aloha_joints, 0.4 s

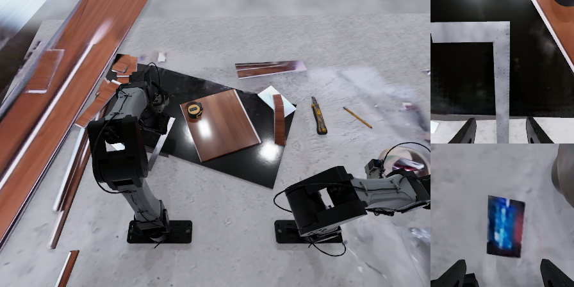R joints -78 63 37 -58 -16 -65, 82 -387 76, 29 -4 -95, -20 -98 -2, 77. L joints 7 99 70 -53 4 24, 338 259 83, 15 -6 -99, -30 -95 1, 53. Camera -165 38 874, 49 2 -87, 0 -100 -2
[0.124, 1.723, 1.225, -0.928, 0.073, 0.423, 0.57, -1.356, 1.094, 0.646, -1.014, -0.280, -1.130, 0.84]

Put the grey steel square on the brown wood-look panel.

[0.124, 1.723, 1.225, -0.928, 0.073, 0.423, 0.57, -1.312, 1.167, 0.581, -0.866, -0.277, -1.102, 0.84]
